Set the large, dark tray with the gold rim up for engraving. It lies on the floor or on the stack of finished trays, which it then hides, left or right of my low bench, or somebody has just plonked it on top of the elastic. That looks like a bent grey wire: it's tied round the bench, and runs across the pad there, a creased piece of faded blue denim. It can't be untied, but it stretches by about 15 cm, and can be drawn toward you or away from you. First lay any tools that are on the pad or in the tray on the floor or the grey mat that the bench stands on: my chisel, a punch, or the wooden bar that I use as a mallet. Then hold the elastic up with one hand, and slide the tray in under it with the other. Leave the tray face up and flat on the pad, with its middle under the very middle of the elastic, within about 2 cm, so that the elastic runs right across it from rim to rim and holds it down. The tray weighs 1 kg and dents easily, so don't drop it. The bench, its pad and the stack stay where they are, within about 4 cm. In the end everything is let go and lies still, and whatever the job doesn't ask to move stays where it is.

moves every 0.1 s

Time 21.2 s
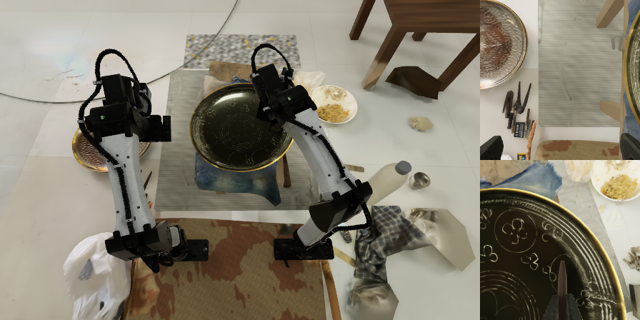C562 R527661377516579559596501472006 L436658356500587549600499502094

R519487509503489505500
R520488510503488505500
R529489513503489505500
R520489510504490505500
R517490510504488505500
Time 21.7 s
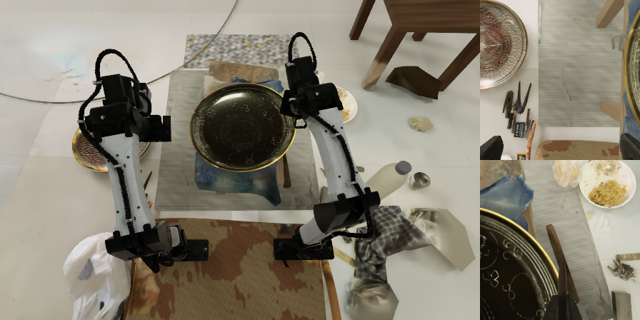C562 R543659380514580558597500476006 L436658356500587549600499502094

R518492512505486505500
R528493515505487505500
R519491512506489505500
R512498513506486505500
R511507515506485504500
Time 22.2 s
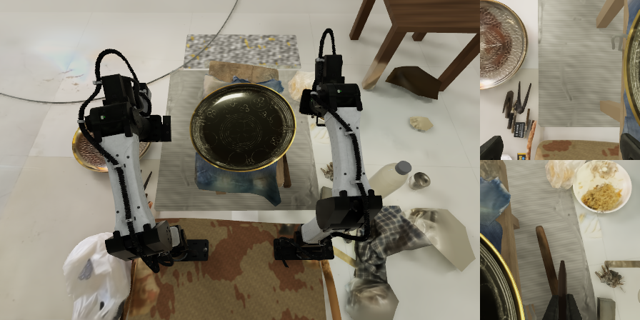C562 R557662382510582557598500482006 L436658356500587549600499502094

R517515517506485504500
R512506515508488504500
R503508516510487504500
R497514516511487504500
R499524515510487504500
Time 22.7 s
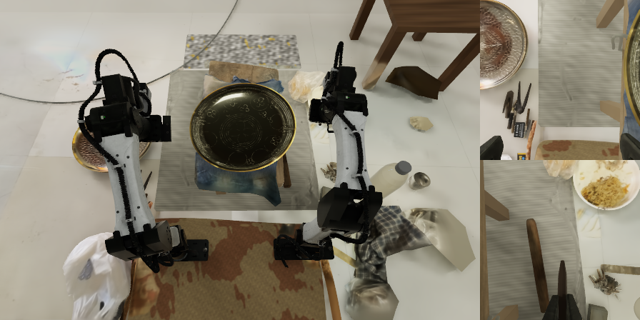C562 R564675384505584554600500490006 L436658356500587549600499502094

R499512515510490504500
R496509517512490503500
R494511518513490503500
R494524516511490503500
R495515514511491504500
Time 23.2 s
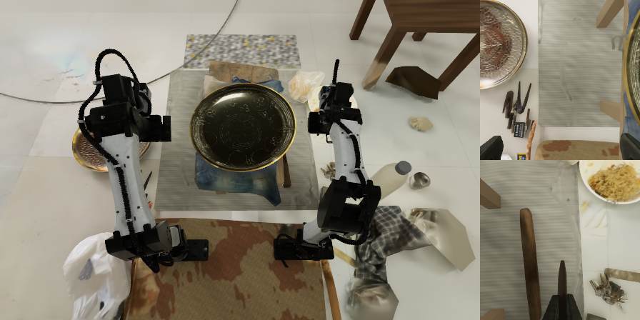C562 R566690384502585552600500497006 L436658356500587549600499502094

R495512517512491504500 L503501499500499496495
R495515519513491504500 L507502497500498492495
R495524518511490503500 L510503496500497489500
R495518516510491504500 L509503496499497489500
R496520518510491504500 L511504494499496487492
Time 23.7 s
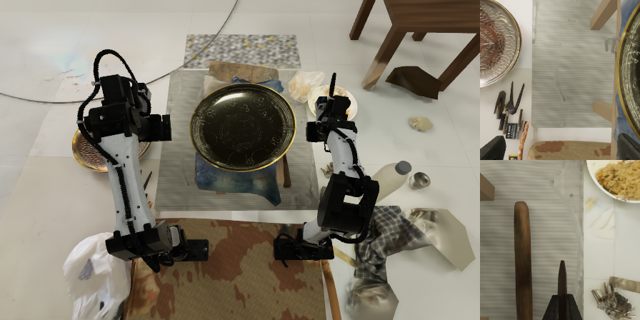C562 R567701386499584555600500502006 L437658357505587549600492504088

R496526519509491504500 L514505492499496484492
R496536518508491504500 L516507490498496482500
R495527516507492504500 L515505490498496485500
R495525517508492504500 L517502489499496484493
R496524519510491503500 L518501488499496483493
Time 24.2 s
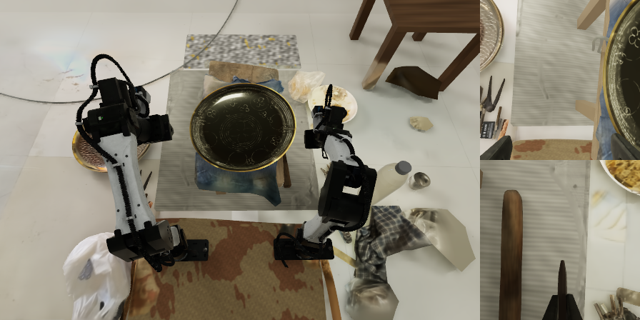C562 R568715387497584555600499507006 L440660356516586548597477508078

R496533518509491503500 L519502487499496481500
R495527514507492504500 L516501488499496484500
R495526515508491504500 L517501488499496484492
R496525517509491504500 L519501488499496483492
R497534516509491504500 L520502488499496481500
